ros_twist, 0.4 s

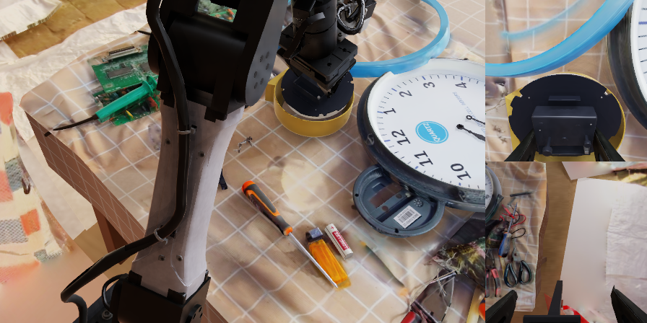R 272 -279 314, 49 -1 -87, -1 -100 0, 92. L 446 336 64, 24 3 -97, -9 -99 -5, 52. Camera -135 -2 687, 49 40 -78, 64 -77 0

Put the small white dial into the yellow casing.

right_twist: {linear: {x: 0.000, y: 0.000, z: 0.000}, angular: {x: 0.00, y: 0.00, z: 0.00}}
right_gripper: {position: 0.092}
left_twist: {linear: {x: 0.006, y: 0.000, z: -0.026}, angular: {x: -0.05, y: 0.25, z: 0.01}}
left_gripper: {position: 0.041}
